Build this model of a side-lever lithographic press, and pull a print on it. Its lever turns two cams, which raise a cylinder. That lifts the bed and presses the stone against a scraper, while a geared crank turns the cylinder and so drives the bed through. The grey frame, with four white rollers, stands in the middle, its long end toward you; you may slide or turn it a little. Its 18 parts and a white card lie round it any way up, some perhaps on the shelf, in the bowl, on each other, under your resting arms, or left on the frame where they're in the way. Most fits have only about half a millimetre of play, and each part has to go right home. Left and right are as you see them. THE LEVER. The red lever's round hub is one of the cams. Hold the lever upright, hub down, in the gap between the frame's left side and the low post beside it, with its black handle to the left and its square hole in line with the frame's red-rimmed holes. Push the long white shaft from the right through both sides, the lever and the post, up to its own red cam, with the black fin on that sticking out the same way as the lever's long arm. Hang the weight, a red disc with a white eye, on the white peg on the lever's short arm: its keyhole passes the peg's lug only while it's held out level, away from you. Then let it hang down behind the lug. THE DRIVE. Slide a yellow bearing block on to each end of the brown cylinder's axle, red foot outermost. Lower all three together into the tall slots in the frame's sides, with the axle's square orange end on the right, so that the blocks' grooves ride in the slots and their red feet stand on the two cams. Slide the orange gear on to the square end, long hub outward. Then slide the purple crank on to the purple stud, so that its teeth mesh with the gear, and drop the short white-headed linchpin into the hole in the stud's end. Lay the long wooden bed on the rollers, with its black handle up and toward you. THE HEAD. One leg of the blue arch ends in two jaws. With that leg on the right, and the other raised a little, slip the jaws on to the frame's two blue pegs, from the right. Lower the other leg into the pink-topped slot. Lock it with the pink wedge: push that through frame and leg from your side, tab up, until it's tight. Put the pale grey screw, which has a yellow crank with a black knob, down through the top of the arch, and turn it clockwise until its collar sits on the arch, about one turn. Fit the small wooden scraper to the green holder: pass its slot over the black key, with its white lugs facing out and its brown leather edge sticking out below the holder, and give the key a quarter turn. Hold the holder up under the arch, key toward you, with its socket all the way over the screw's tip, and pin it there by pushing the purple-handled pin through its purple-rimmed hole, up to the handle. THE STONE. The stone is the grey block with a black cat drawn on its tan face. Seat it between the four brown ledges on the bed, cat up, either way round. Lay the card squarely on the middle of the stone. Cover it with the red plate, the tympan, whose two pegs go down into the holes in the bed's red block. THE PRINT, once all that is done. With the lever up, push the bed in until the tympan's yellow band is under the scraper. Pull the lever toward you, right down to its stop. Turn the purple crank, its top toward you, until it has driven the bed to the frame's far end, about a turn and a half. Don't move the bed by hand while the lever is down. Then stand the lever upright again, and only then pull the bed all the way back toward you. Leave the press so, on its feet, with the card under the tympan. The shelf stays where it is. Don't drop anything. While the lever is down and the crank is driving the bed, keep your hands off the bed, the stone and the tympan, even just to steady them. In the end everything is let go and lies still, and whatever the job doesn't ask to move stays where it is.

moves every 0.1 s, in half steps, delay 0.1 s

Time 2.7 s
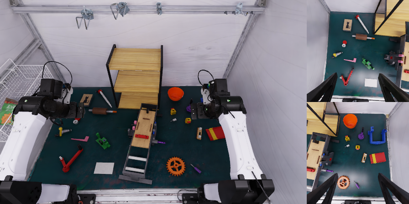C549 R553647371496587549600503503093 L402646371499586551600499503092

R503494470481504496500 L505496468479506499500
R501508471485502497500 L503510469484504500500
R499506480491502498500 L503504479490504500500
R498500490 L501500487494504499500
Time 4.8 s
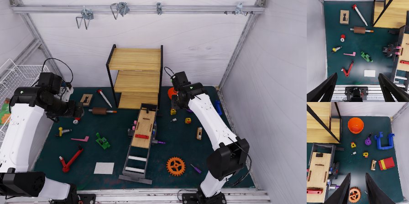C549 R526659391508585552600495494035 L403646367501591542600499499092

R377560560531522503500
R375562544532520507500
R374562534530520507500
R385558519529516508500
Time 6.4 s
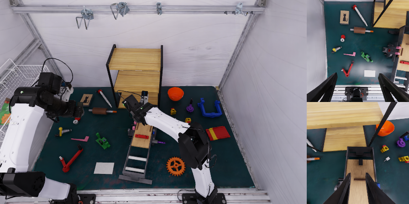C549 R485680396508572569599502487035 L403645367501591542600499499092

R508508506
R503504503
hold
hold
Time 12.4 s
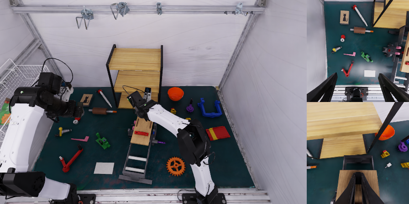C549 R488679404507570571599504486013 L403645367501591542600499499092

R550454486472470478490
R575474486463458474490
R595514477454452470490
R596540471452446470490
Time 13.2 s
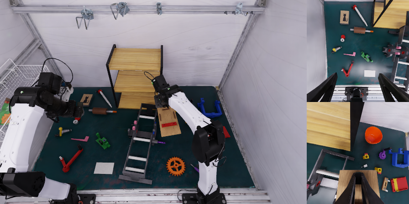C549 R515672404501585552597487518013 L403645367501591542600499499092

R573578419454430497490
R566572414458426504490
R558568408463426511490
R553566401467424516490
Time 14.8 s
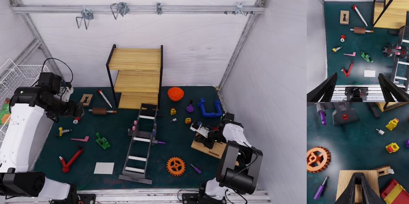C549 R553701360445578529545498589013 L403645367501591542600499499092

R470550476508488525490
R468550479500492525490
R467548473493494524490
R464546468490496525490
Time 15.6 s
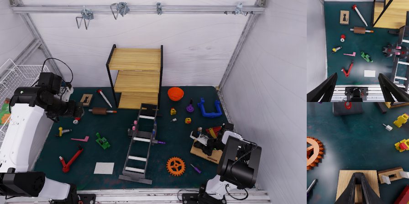C549 R553710359443576532542494590013 L403645367501591542600499499092

R464512469490496525490
R464512468488496526490
R468508471489498523490
R476502477492498516490
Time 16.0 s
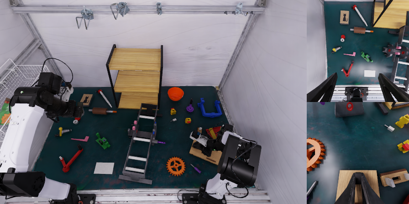C549 R551711358438572530542498591013 L403645367501591542600499499092

R484500483492498510490
R490498492496498507490
R493498496
R496498499
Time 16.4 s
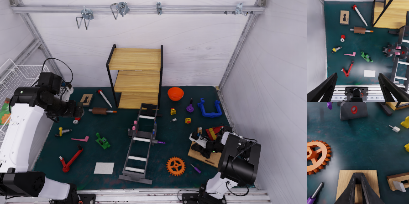C549 R549712356435571528540501591013 L403645367501591542600499499092

R496498501
R498496500
R498496500
hold
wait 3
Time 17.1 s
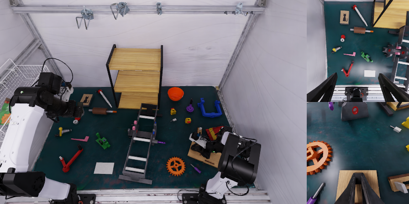C549 R549712355435571527540502592013 L403645367501591542600499499092

hold
hold
hold
R500500500500500500532
R502502500500500498532
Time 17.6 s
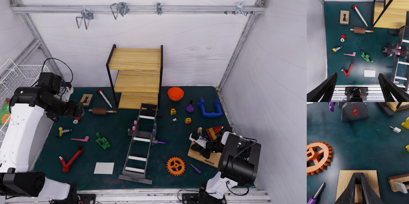C549 R548711355433570527540503592020 L403645367501591542600499499092

R504504499500500498524
R509506502501500494500
R509508502500500492500
R509506502502500491500
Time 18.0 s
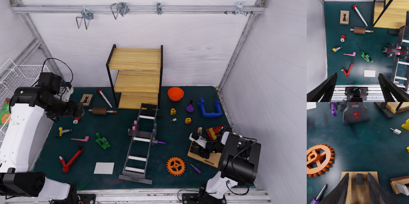C549 R548711355432568527540504591044 L403645367501591542600499499092

R511508502502500491500
R509508502502498491500
R509506502502498491500
R509506502500500492500
R507506503501500494500
R504504501
R502500501
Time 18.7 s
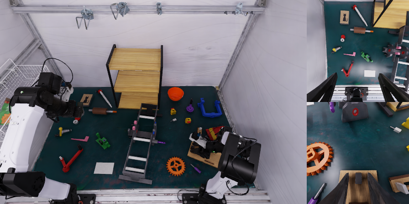C549 R549712355434570527540503591044 L403645367501591542600499499092

hold
hold
hold
R507488488498496500500 L498500542510492500461
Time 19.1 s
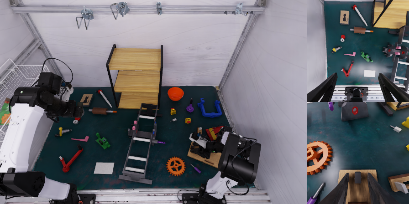C549 R549712355434571527540502591044 L403645367501591542600499499092

R517478475496494501500 L495500583518484498461
R526472479498498500500 L495510633526478496480
R528470487502498500500 L494516664532472495500
R514476490 L493518678536470496500
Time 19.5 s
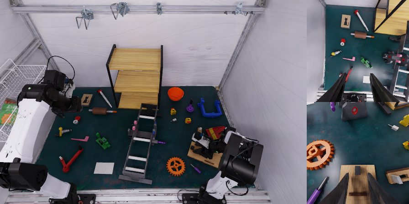C549 R553709354435571527541503591044 L402651381499589546600497507054

R504484493 L494514682540468495500
R498490492 L494514682543468492500
R499492494 L496518682545468491500
R499492496 L496526676547468489500
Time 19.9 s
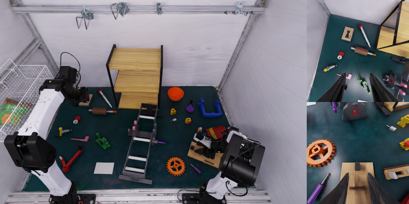C549 R554708353435571527540503591044 L401660407494583556597492522054

R500492498 L496530676547466489500
R500494498 L499536669547466489500
R500496500 L498540665548466487500
L498544646546468487500
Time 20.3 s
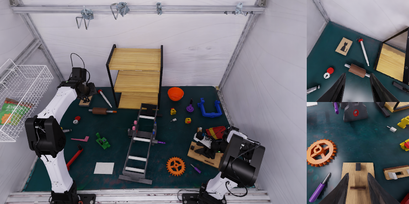C549 R553707353434571526539502592044 L400674430488575566592484535054

L496544632544470487500
L499538615542474488500
L500534605542476488500
L501532592538478489500
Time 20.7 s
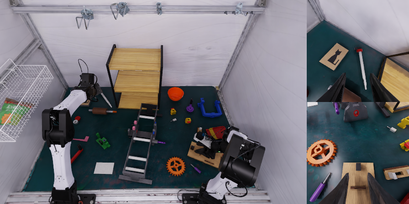C549 R553707353434571526539502592044 L399690446483567573586474544054

L501532584536478487500
L504526569533482490500
L503522557529484491500
L505514548525486492500
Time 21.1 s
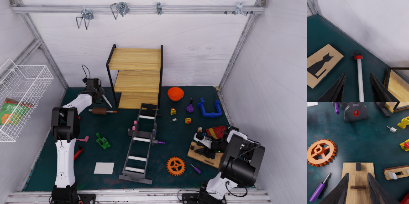C549 R553707353434571526539502592044 L398700454480560577580465548054

L504512544523488494500
L504514536519490495500
L505520530516492496500
L506510523514494497500
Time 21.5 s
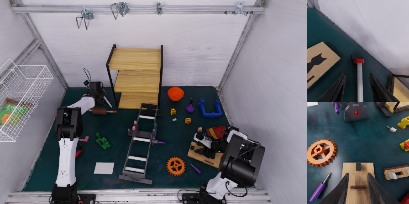C549 R553707353434571526539502592044 L398706458478557579577460550054

L507496521512496499500
L508484517510496500500
L508480517511498502500
L508484515509498502500
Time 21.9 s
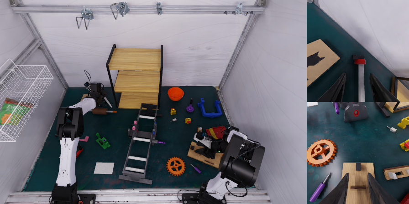C549 R553707353434571526539502592044 L397708459478556580576458550054

L509486512509498502500
L507490511506498501500
L503496505
hold
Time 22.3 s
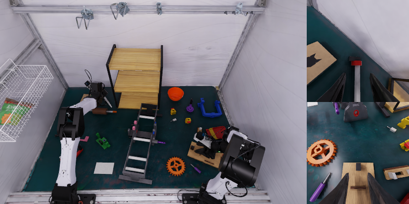C549 R553707353434571526539502592044 L399706460477553582576457549054

hold
hold
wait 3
L497500503505500495500
L493498506512502489500
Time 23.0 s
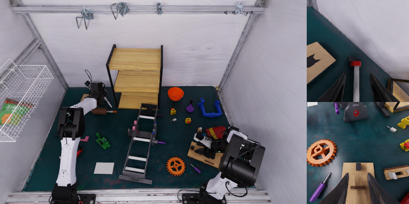C549 R553707353434571526539502592044 L399705460477552582575456549054

L495504505513502487500
L496514501511504485500
L490518494507504488500
L492522492504504489500
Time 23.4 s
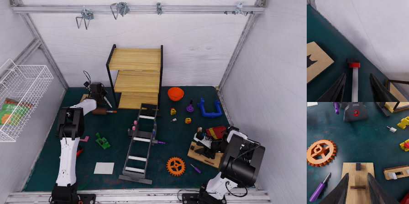C549 R553707353434571526539502592044 L398706461479548585573449546054

L496518491502504491500
L499506496501504494500
L503502497
L503502495
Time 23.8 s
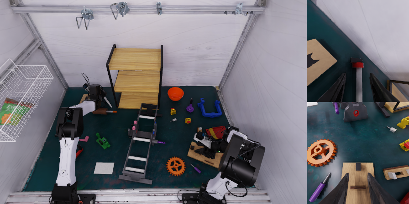C549 R553707353434571526539502592044 L397708461481548586571447546054

L501502496
L501502496
L499502496
hold
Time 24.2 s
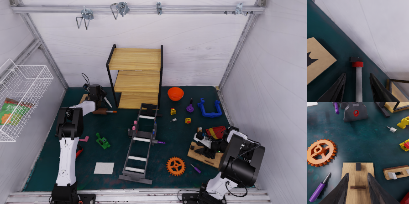C549 R553707353434571526539502592044 L397709460482549586571447545054

L500494498
L500492500
L502492500
L500490500
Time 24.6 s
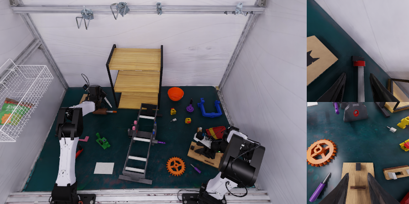C549 R553707353434571526539502592044 L397710460482549585571447546054

L500490500
L500490502
L500488502
L500488502
L501496514499498506500
L502504526496496509500
L496506542498496509500
L486530544497496507500
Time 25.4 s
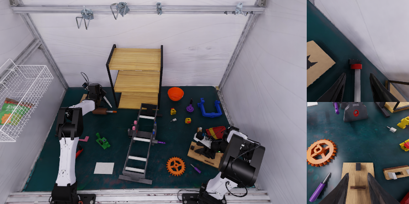C549 R553707353434571526539502592044 L397703465481544588571445543054

L489564521489498507500
L494576501483498506500
L496566493485500506500
L497546495489498505500
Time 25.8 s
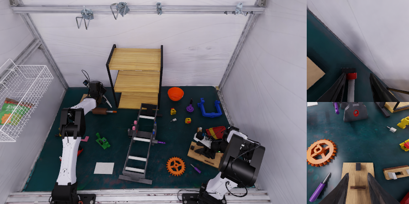C549 R553707353434571526539502592044 L396706467480545587572446544054

L497540497491500504500
L497540497491500504500
L498536499493500504500
L499532496492500502500
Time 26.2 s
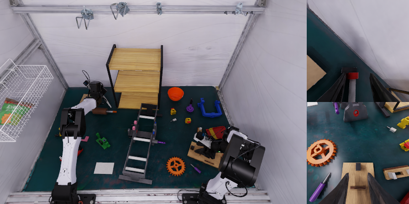C549 R553707353434571526539502592044 L396709467480546586572448545054

L500518498
hold
hold
hold
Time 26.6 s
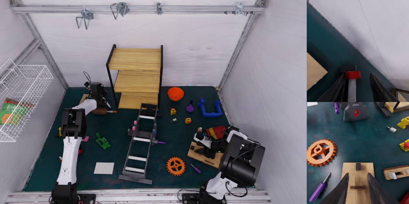C549 R553707353434571526539502592044 L396711467480548585573449546054

hold
L500500500500500500460
L500500500500500500460
L500496502502500500466
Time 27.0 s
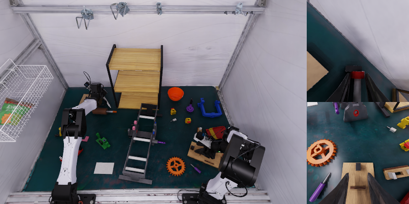C549 R553707353434571526539502592044 L396711467479549585573449547031

L500496502502500500470
L500496502502500500470
L500496502502500500470
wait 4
L500498500502500500514
L500500500500500500514
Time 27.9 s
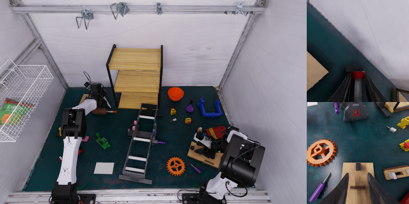C549 R553707353434571526539502592044 L396711467479549585573449547037

L500500500500500500512
hold
hold
hold
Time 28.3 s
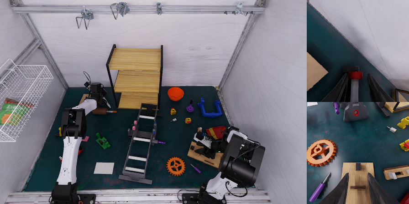C549 R553707353434571526539502592044 L396711467479548585573449546043

L507512486485504499500
L516522474471508499500
L522522470465510498500
L525518465463512499500
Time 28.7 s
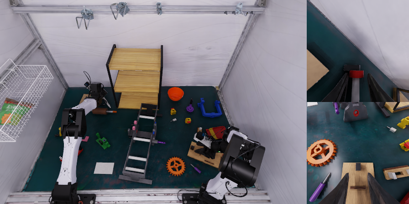C549 R553707353434571526539502592044 L397712466481555581573453549043

L526522463463512499490
L526526461463512499490
L526518471469510499495
L528512481475510498500
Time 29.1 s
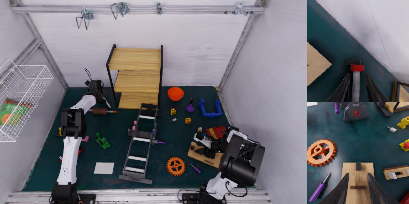C549 R553707353434571526539502592044 L398711463483564575574458552034

L524518482479508499500
L518526479481508498500
L513528478485506499500
L511522485487504499500
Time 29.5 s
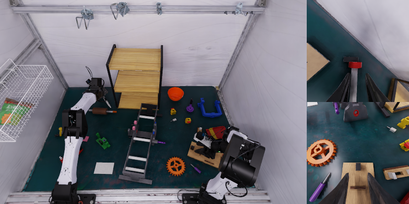C549 R553707353434571526539502592044 L400711463485568572575460553034

L509518487492504500500
L510516489492504500500
L510514489494504499500
L508512492494502499500
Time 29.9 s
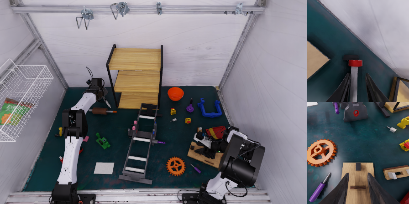C549 R553707353434571526539502592044 L401712462486570571576462553034

L505508495
L503506495
hold
hold
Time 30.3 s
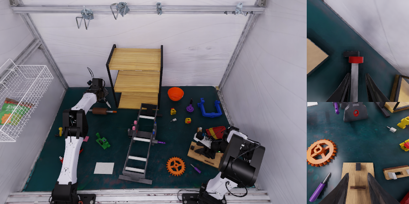C549 R553707353434571526539502592044 L401713461487571569576463553034

hold
L499498502502500500466
L499500502502500500466
L500498502502500500486
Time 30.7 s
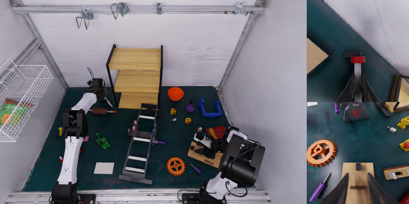C549 R553707353434571526539502592044 L402713461487571569576462553014

L496500501502500501487
L496498501502500501487
hold
L496500499
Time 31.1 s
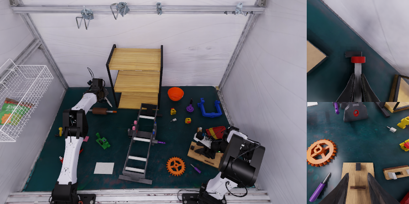C549 R553707353434571526539502592044 L402713462488570571576461552014

L495500497
L495500495
L495500497
L497500497
L497500497
